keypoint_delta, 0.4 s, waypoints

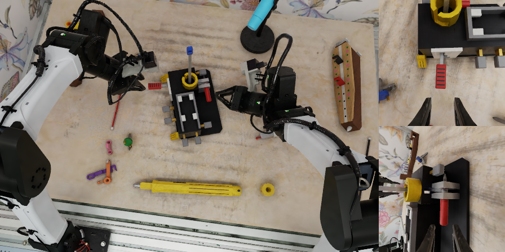R 87 704 273, -78 49 38, 57 81 12, 22. L -140 669 298, 54 84 4, 13 -4 -99, 29. Camera 764, -1 97 25, 100 1 0

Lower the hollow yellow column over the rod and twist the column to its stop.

R501501500502505498496498496 L508495505505497500507494509
